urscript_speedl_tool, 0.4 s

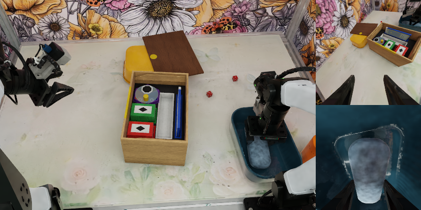R 309 775 461, 0 100 -1, 100 0 -7, 61. L -244 556 509, 58 60 55, 58 17 -80, 60. Camera 813, 0 79 61, 100 0 0

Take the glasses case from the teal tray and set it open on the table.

speedl(in_tool([-0.029, 0.006, -0.054, -0.02, -0.12, 0.00]), a=5) # right
rq_move(198) # right
speedl(in_tool([0.001, -0.030, 0.013, 0.14, -0.11, 0.09]), a=5) # left
rq_move(88) # left
